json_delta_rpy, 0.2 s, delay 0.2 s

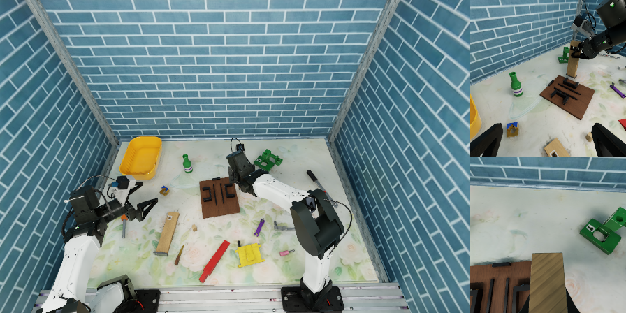R 451 -77 136, 75 6 -66, 9 -100 1, 16. L 289 248 225, 68 -68 -27, -71 -71 2, 92. Camera -126 -45 914, 64 -1 -77, -2 -100 0

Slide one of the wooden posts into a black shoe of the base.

{"right": {"position": {"x": -3.2, "y": 2.0, "z": -9.2}, "rotation": {"roll": -0.3, "pitch": 0.4, "yaw": 0.4}, "grip": 0.00}}
